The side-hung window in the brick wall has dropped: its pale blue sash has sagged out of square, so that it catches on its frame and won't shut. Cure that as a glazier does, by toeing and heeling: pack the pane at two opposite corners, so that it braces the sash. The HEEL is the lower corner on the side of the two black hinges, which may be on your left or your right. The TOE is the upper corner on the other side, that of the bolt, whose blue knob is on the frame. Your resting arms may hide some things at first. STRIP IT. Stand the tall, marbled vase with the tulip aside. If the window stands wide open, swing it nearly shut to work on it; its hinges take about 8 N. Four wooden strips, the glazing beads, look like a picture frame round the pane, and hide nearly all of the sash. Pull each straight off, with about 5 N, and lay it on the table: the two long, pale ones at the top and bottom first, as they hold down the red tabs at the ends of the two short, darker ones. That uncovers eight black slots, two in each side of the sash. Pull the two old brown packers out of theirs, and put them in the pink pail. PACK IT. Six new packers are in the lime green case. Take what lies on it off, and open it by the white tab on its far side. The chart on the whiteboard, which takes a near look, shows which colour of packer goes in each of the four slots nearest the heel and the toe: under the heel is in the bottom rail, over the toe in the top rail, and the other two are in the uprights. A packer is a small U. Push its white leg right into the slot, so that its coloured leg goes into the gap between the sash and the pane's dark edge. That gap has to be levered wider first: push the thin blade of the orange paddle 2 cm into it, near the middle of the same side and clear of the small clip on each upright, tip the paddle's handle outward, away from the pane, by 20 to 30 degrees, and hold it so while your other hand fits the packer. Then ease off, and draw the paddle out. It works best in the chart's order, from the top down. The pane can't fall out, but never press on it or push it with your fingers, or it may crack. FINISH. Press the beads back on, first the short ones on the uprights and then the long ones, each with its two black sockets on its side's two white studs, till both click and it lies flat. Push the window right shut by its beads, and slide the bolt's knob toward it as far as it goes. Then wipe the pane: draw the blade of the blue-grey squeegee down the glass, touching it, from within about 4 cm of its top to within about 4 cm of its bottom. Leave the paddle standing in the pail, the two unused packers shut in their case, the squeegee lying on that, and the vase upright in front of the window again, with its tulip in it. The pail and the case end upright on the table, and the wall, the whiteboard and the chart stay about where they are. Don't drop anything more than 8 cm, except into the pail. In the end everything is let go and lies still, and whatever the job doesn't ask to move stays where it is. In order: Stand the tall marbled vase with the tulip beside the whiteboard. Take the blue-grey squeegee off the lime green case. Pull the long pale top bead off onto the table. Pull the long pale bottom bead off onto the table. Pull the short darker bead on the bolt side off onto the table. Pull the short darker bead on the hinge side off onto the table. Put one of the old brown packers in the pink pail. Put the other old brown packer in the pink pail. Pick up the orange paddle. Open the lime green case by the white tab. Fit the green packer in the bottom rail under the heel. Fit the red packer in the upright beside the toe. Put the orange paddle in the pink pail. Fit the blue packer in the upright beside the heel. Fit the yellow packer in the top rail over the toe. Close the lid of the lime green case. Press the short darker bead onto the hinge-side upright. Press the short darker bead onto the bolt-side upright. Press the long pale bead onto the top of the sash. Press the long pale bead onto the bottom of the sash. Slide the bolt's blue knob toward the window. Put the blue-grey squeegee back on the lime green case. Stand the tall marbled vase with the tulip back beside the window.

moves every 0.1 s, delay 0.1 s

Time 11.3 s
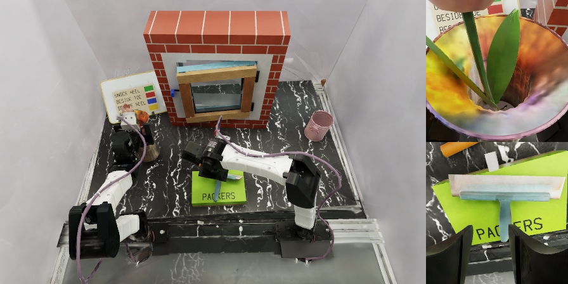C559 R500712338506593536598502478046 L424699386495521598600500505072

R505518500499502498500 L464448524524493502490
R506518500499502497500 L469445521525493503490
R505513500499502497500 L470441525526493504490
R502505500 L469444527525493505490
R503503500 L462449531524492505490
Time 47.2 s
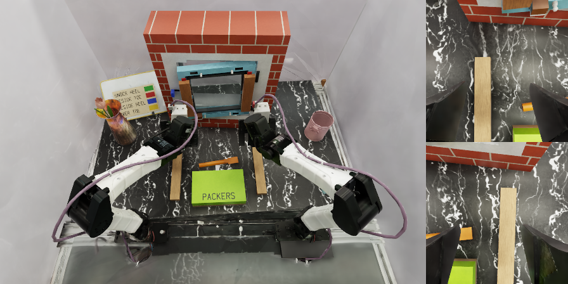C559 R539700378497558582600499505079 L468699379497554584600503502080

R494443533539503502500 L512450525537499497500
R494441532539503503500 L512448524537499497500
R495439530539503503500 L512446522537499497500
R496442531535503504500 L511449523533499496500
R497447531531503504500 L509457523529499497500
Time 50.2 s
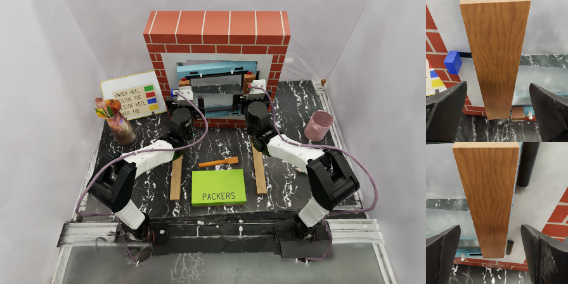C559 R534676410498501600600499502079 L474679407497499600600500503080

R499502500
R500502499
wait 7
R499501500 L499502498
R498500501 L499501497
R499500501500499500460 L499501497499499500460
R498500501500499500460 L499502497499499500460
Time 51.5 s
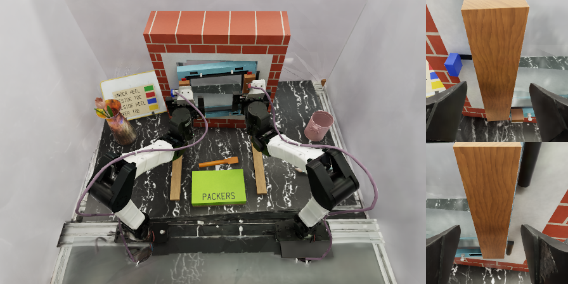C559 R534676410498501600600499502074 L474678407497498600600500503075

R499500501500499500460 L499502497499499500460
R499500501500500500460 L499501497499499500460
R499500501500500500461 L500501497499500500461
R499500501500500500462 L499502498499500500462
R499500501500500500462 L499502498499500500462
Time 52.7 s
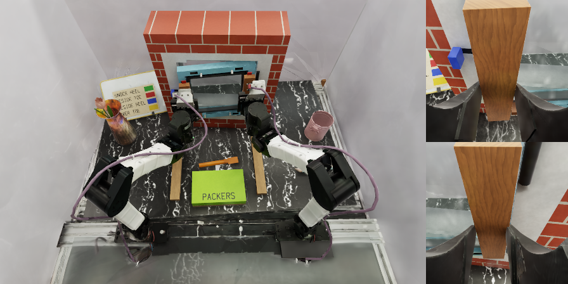C559 R534676408497501600600499503039 L475679402498499600600501502039

R502501480 L498501488
R503501483 L498499490
R505501484 L498500491
R506502482 L498500489
R505499481 L498500488
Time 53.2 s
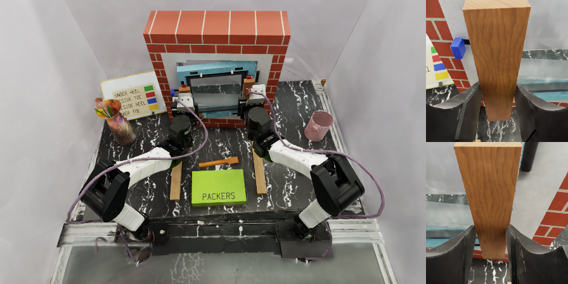C559 R533677404496501600600498504039 L475679399497500600600501503039

R505498482 L498499488
R505499485 L498499491
R505501488 L498500494
R505502490 L498501497
R505503491 L498501498
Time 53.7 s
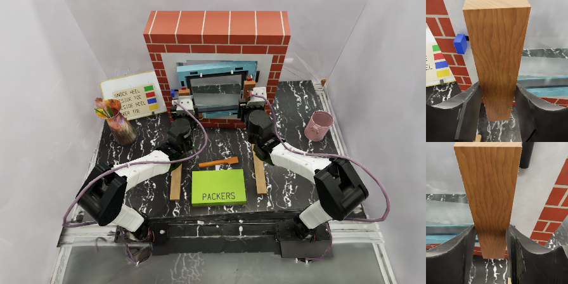C559 R533676401496501600600499504039 L475678396497499600600501503039

R505502491 L499501498
R504501492 L499501498
R503499496 L499500498
R501500498 L499498499
R500503500 L500497499
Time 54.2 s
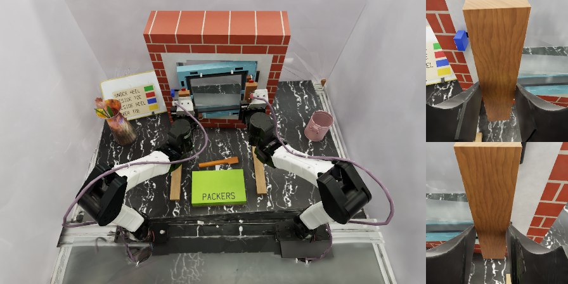C559 R535676399497500600600499503039 L474680396497500600600501503039

R500503500 L500496500
R500503500 L500497500
R499502501 L501497500
R499502501 L501497500
L500498500
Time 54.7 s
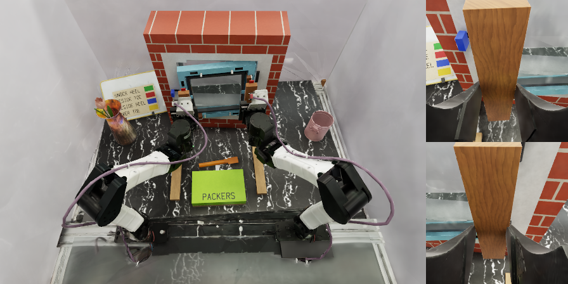C559 R535676399497501600600499503039 L474679396496500600600501504039

hold
hold
hold
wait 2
R502504490497499500490 L498504490497500500490
R504507479494499500490 L497507479494500500490
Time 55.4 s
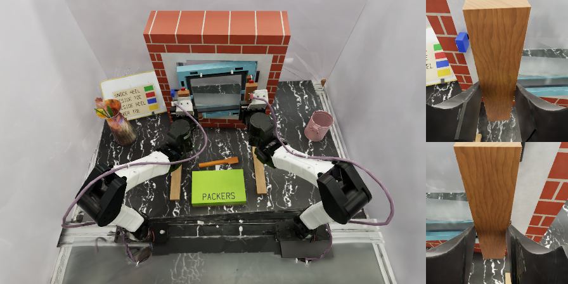C559 R535676399497501600600499503039 L474679396496499600600500504039

R510515475486500500490 L491515476486500500490
R515518475481500501490 L485524478479500500490
R520523480476502502490 L480536483472500501490
R520529482473501501490 L478544485468500502490
R521529485471501501490 L478544486467501502490
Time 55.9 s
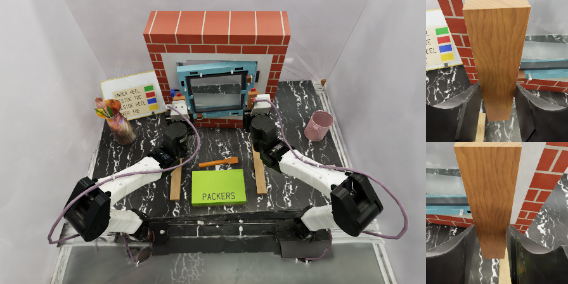C559 R538683391497519598600496504039 L470681388497512599600499503039

R520527484471501502490 L479542484466502500490
R519525482471501503490 L479541482466502500490
R519525480471501503490 L479539480466502499490
R519527480471501503490 L479538479466502499490
R519529480470501502490 L480539477466502498490
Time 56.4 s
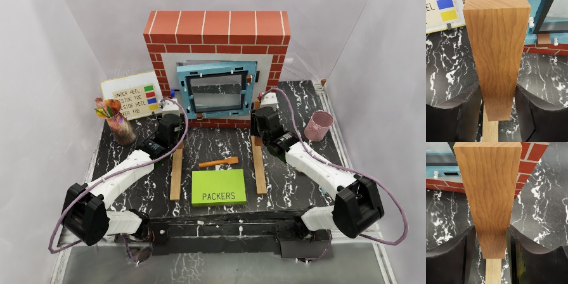C559 R547693386499550586600496504039 L462692384497545589600500503039

R518531480470501502490 L480539477465502498490
R517532479469501502490 L480542476465502499490
R517531478470501502490 L480541475464502499490
R517528479470502502490 L480539474465502499490
R517527479470502502490 L480536474465503498490
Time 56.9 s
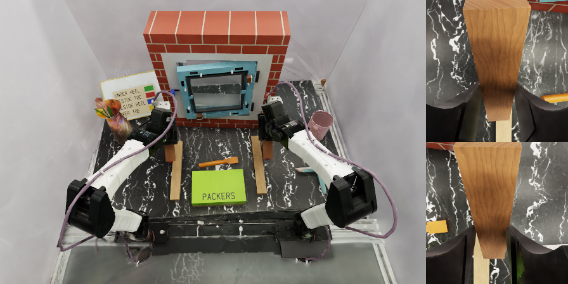C559 R554704379500577564600497504039 L453703378498572569600499504039

R518526479470501501490 L480535474466503498490
R519526478470501501490 L480534473465504499490
R519525476470500501490 L480533472465504499490
R519525476470500501490 L480531471465504498490
R519524476470499500490 L478530469466504498490
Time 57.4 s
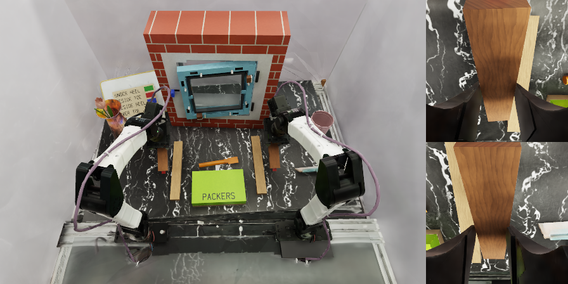C559 R562715374501594534600498502039 L445715373499591541600499505039

R517524477472499500490 L480530469468504498490
R516524478474499500490 L482529470470504498490
R512526481480499501490 L488531475475503497490
R509525485486500501490 L492530480481503497490
R505517490491500501490 L496522484486502497490
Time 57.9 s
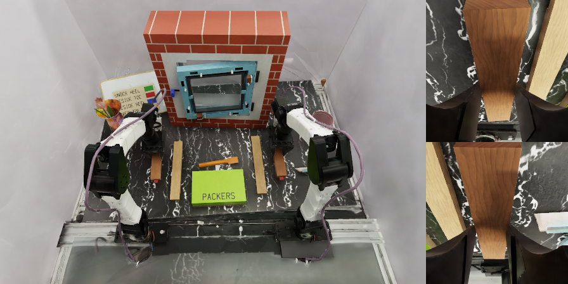C559 R567726368502600505600498503039 L438726367500599513600500503039

R503518491494500501490 L499521486490502498490
R502519493495501501490 L499521487491501498490
R503521493496501501490 L499524487491501498490
R502519494496501500490 L499522488492500498490
R503516495497501500490 L499519489493500498490
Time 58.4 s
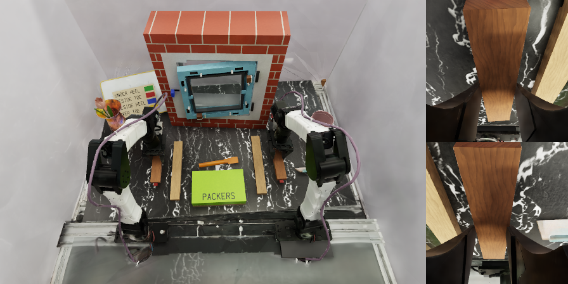C559 R568733367501600502600499504039 L437733366500600509600500502039

R503514496497501500490 L499517489493500498490
R503513495497501500490 L499515490493500498490
R503514495496501500490 L499517489492500498490
R503514494496501500490 L499517488492500498490
R503512494496501500490 L499515487492500498490
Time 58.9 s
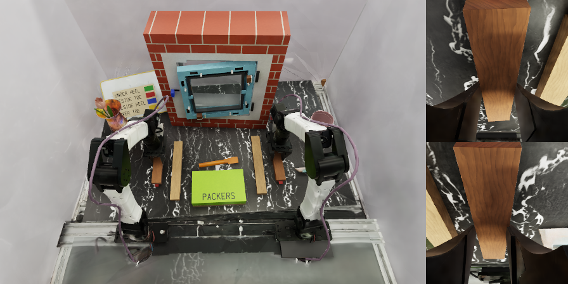C559 R568736367501600502600499504039 L437735367500600510600499502039

R503509493496501500490 L499512487492500498490
R503506493496501500490 L499510487492500498490
R503505493496501500518 L499509487492500498518
R503505492496501500518 L499509486491500498518
R503505492496501500517 L499509486491500498517
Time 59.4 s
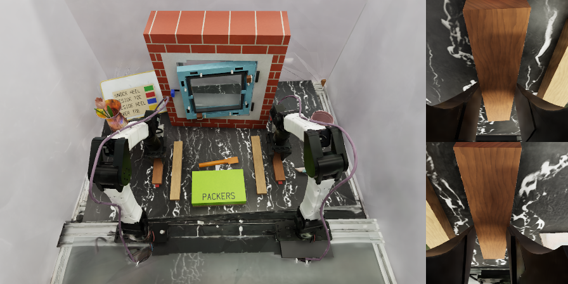C559 R568737367501600502600499504053 L437737367501600510600499502054

R502503493497501500500 L499508487492500499500
R501502496 L499503488494500499500
R500500497 L500500491496501500500
L500499493
L500499496
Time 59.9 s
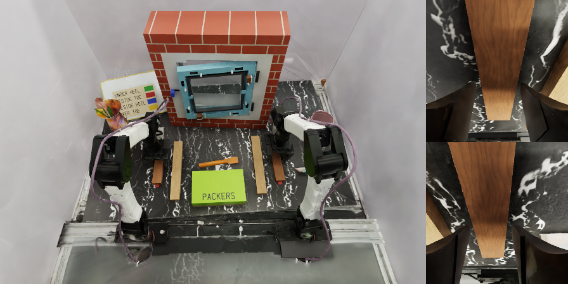C559 R568738366501600500600499503055 L437739364502600504600498502056

L500499498
hold
hold
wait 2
R500485500 L500489501
R499471500500501501500 L500479501
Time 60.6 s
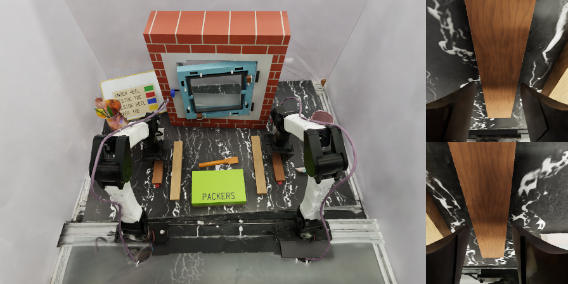C559 R568738366501600500600499503055 L437739363502600502600498502056

R492464503503504504500 L500470501
R483459510509506507500 L500461505
R473463515515511511500 L500466508504500500500
R464468517518514515500 L500475506504500500500
R458475519520517517500 L500486504
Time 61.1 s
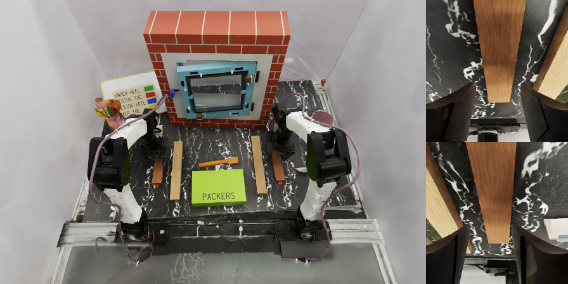C559 R565730366495600504600505496055 L437731363502600501600498502056

R453482519520517519500 L500490503
R451483522521518520494 L500490505
R451481526523519520494 L501490506503500500500
R451478529525520521495 L501491507503500500500
R450476531525520521500 L501493507503500500500
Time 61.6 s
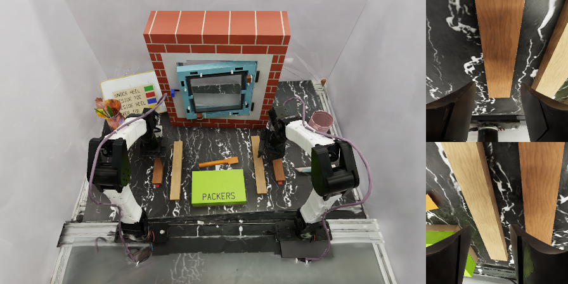C559 R552729367482596520596522481050 L437730362502600500600498502056

R450474533526520522500 L500496504
R450472535526520523500
R451471534526520523500
R452468536527520523500
R453466537528521523500
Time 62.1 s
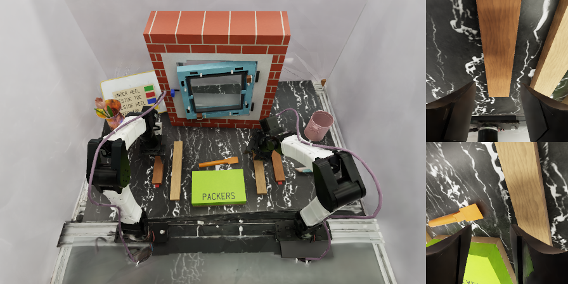C559 R537728370470586542584545470050 L437729363502600502600498502056

R453464537528522523500
R454461537529523524500
R455458538529523524500
R456458537529523525500
R458461536528523525500
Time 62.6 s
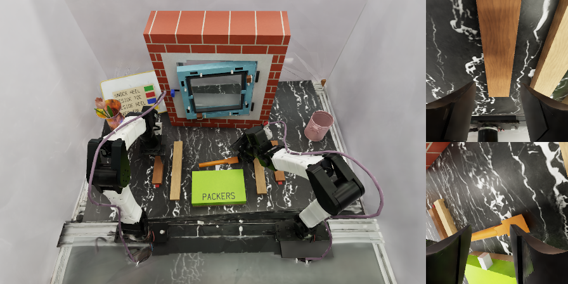C559 R521725375466567565568566467050 L437729363502600502600498502056

R460464533527524525500
R461462531527524525500
R462458530527524526500
R463456529527524527500
R463452530527524529500
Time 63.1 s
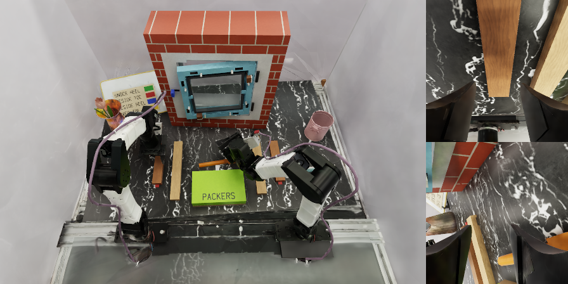C559 R505725381472545585547583472050 L437729363502600502600498502056

R461446530528524530500
R461443529529524531500
R463444526528523531500
R471449527525521528500
R478453528521518525500
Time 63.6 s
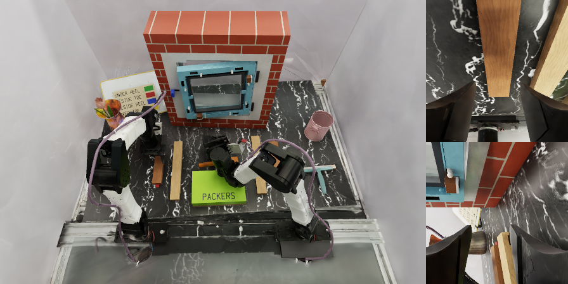C559 R491721388483520597527595485050 L437729363502600502600498502056

R489457532516514520500
R494461532512510516500
R498468527509507512500
R501474525507505510500
R500479521506503508500
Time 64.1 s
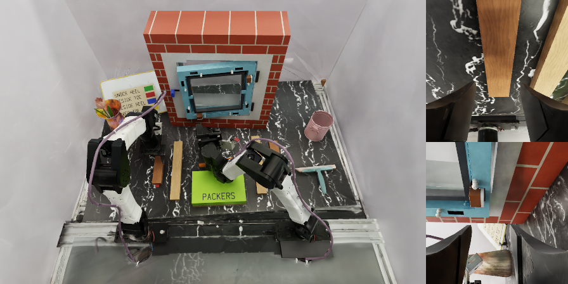C559 R486715398493506600512599495050 L437729363502600502600498502056

R498481518505502507500
R496480516505501507500
R495481514505500506500
R494482513504500506500
R494485513504500505500
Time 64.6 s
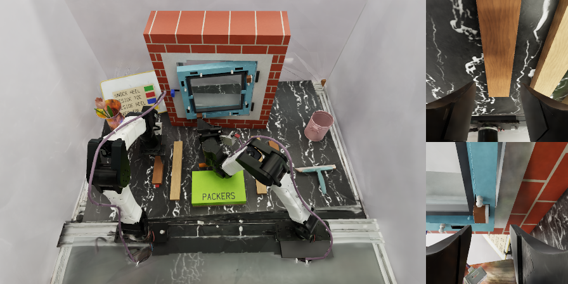C559 R487713403495504600510599496050 L437729363502600502600498502056

R494485514504500505500
R494486511504500505500
R495486508503500504500
R495486505503500504500
R495485504503499504500
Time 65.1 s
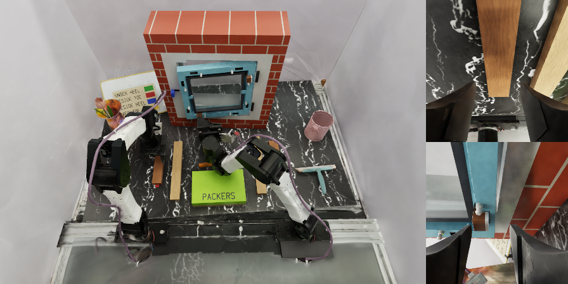C559 R486713406496504600509600497050 L437729363502600502600498502056

R495485504503499504500
R495485504503500504500
R496486504503500504500
R498489502503500503500
R499494500
R501497500
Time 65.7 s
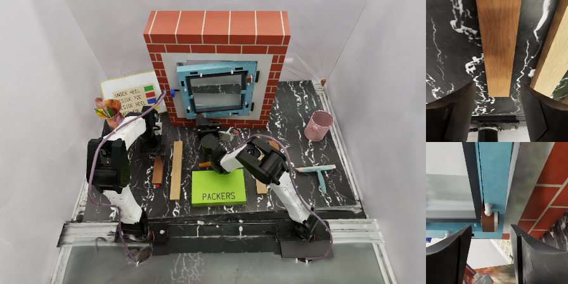C559 R485711407495502600507600498050 L437729363502600502600498502056

R501497500
R501497500
hold
hold
hold
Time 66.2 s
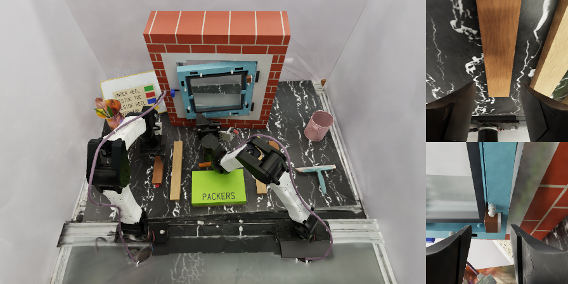C559 R485709407495501600505600500050 L437729363502600502600498502056

hold
R500503499
R500503499
R500503499
R500502502
R501502505
R500502505
R500502504
R499500502
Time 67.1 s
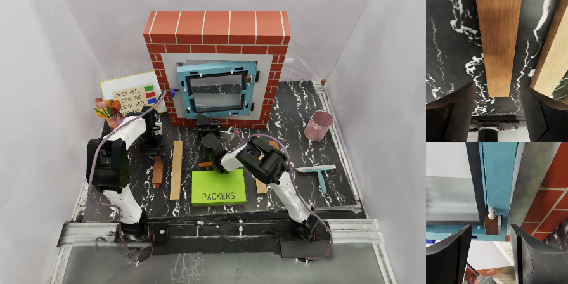C559 R486710408496500600505600500050 L437729363502600502600498502056

R497499501
R497498501
R497498501
R497499501500499500460
R498500501500500500460
R499501500499500499461
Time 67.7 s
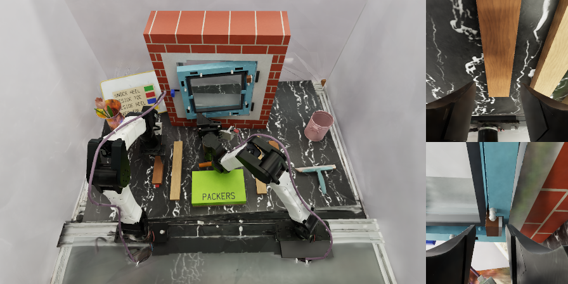C559 R486709408495500600505600500029 L437729363502600502600498502056

R500500500500500500481
R500500500500500500482
R500500500500500500482
R500500496
R500500492
R500501487
R501501484
R503501480
R503501476
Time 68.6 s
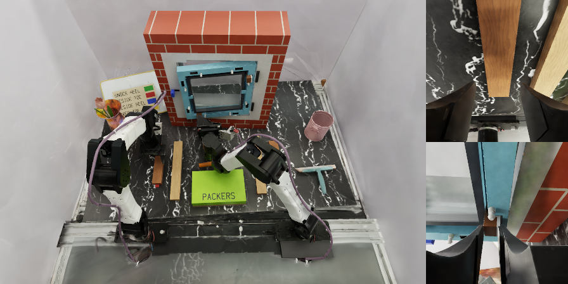C559 R486710408495500600505600500019 L437729363502600502600498502056

R502501476
R502501476
R502501477
R502501478
R502501479
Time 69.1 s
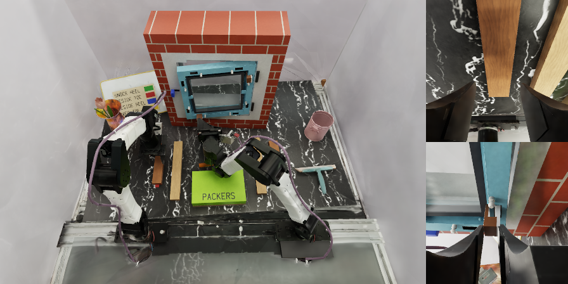C559 R486710403495499600504600501019 L437729363502600502600498502056

R504498482
R505493486
R506489490
R505487492
R505486493
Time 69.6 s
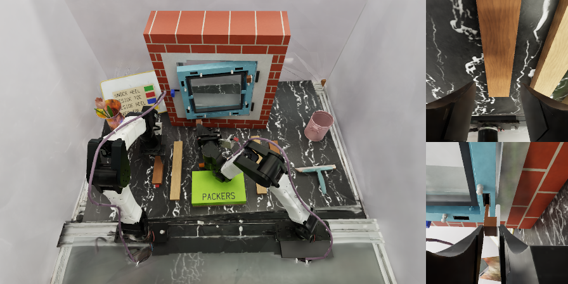C559 R485714399494502600507600499019 L437729363502600502600498502056

R505486493
R505486493
R504486494
R502489496
R501495498
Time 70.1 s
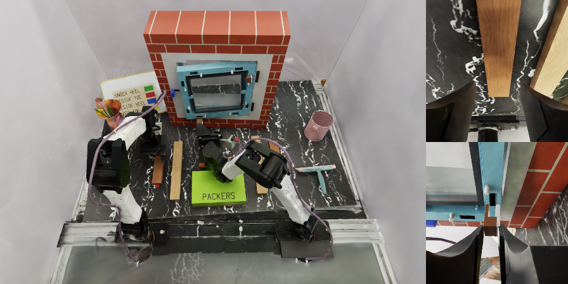C559 R486711398495501600506600500019 L437729363502600502600498502056

hold
R500502500
hold
hold
R514501497496501498490
R529500495493502496490
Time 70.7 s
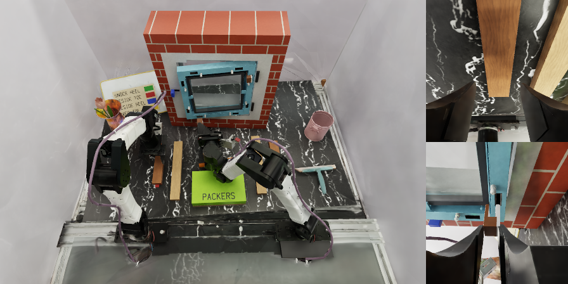C559 R487710397496500600506600500019 L437729363502600502600498502056

R541498493490502494490
R545493494489502495490
R548495497488503495490
R547505496487503494490
R546512495485502492490
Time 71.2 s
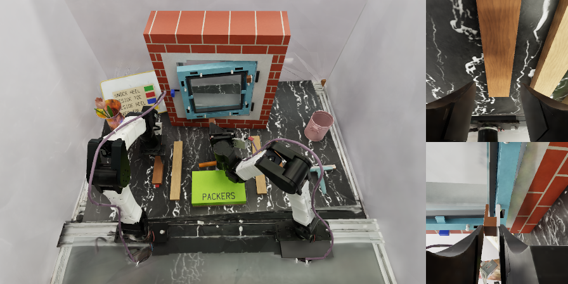C559 R503704393500509600512599491019 L437729363502600502600498502056

R546515495484501492490
R546514496484501492490
R547512496484502492490
R546514495483502492490
R546516495483501491490
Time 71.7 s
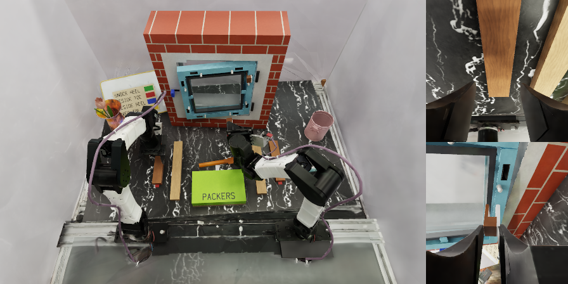C559 R520702392504520598517596479019 L437729363502600502600498502056

R548518495482501491490
R549519495482501490490
R547519495481501490490
R547519494481500489490
R547519494481500489490
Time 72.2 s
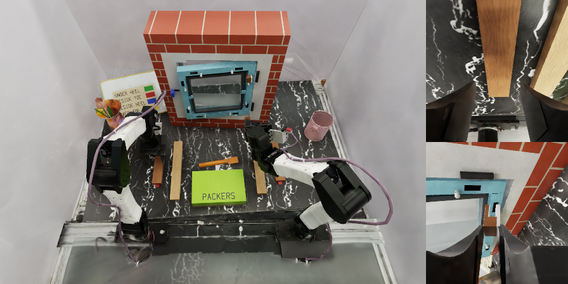C559 R538700392511532594522591466019 L437729363502600502600498502056

R547516495481500490490
R546514496481500490490
R544510498482500491490
R542504500483499492490
R542500502484499492490
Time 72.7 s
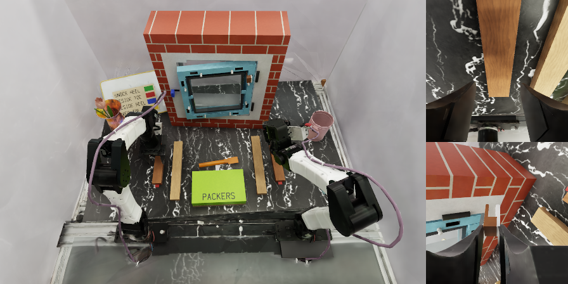C559 R558703391519547586529581449019 L437729363502600502600498502056

R543499502485499493490
R543499502485499493490
R543500502485499493490
R542499504485499493490
R542500505484499493490
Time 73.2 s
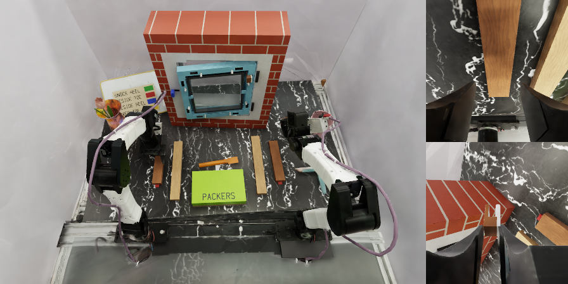C559 R576701393527556578533571438019 L437729363502600502600498502056

R542504507483500493490
R543507507482500494490
R543507507483500494490
R545506507483500494490
R545506507484500494490
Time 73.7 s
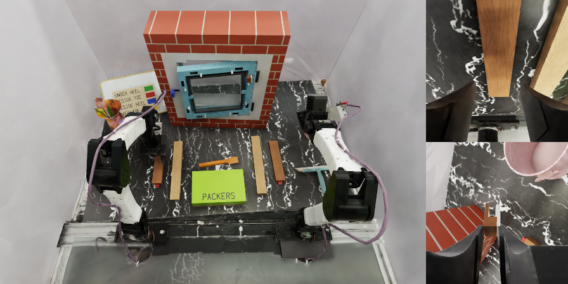C559 R594698396535564569536559428019 L437729363502600502600498502056

R541506506485500495490
R536510505488499497490
R529512504490499499490
R524513504492499500490
R518510505494499501490
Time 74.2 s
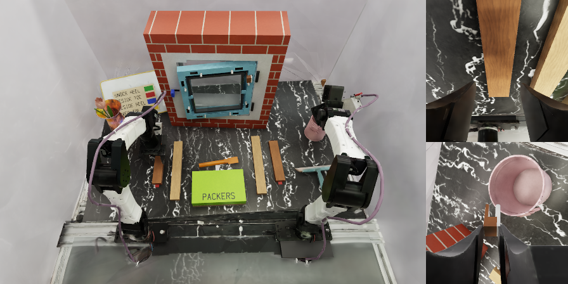C559 R609699398540569561538548421019 L437729363502600502600498502056

R514509506496499501490
R513507506497499501490
R513507506
R513506507
R513505508
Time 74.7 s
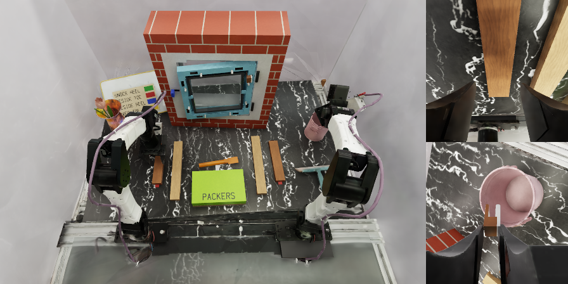C559 R613701398540571558539544419019 L437729363502600502600498502056

R513504509
R513503510
R511501510
R508500510
R506498510
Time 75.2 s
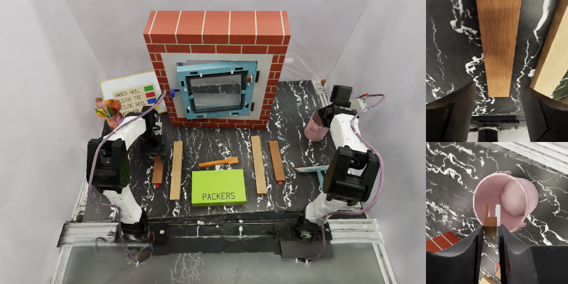C559 R616703398539572557539543419019 L437729363502600502600498502056

R506498510
R506499510
R506499509
R505500507501500501527
R503501504500500501527
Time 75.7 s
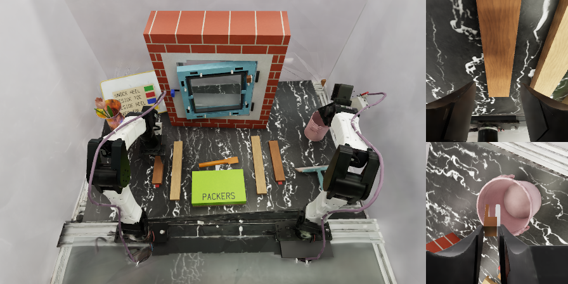C559 R617703400539572558539544419019 L437729363502600502600498502056

R501499502500500501524
hold
hold
R500503498
R500503498
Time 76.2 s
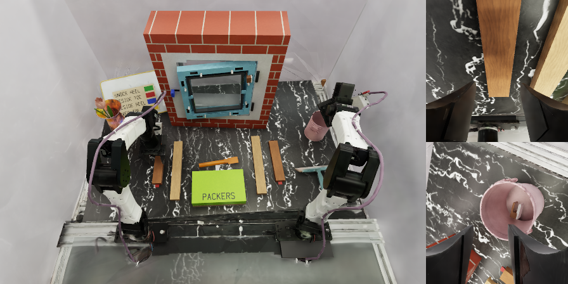C559 R617702401539571559539545420044 L437729363502600502600498502056

R500503497
R500503498
R499503498
R499503498
R499503498
R499502498
R499503498
R499502498
R500502498
R500502499
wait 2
R487494498503496496505
R474486497505493492505
